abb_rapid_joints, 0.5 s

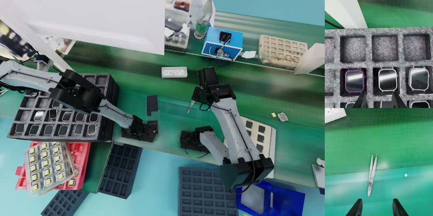R joints 19 53 48 -63 11 26, 200 -134 155, 41 -6 -91, -15 -99 0, 41. L joints 85 113 115 -85 28 76, 111 554 224, 47 7 -88, 13 -99 -2, 35. Camera -120 14 765, 34 6 -94, 17 -98 0
T_ROB_R: MoveAbsJ [19.5,53.3,48.0,-63.1,11.3,25.9], vmax, fine, tool0;
T_ROB_R: g_MoveTo 40.9;
T_ROB_L: MoveAbsJ [85.2,113.0,115.2,-85.2,27.9,76.3], vmax, fine, tool0;
T_ROB_L: g_MoveTo 35.5;

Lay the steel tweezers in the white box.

T_ROB_R: MoveAbsJ [35.2,53.2,36.4,-57.0,18.9,47.4], vmax, fine, tool0;
T_ROB_R: g_MoveTo 39.7;
T_ROB_L: MoveAbsJ [86.3,126.5,133.8,-91.1,23.2,76.7], vmax, fine, tool0;
T_ROB_L: g_MoveTo 34.9;
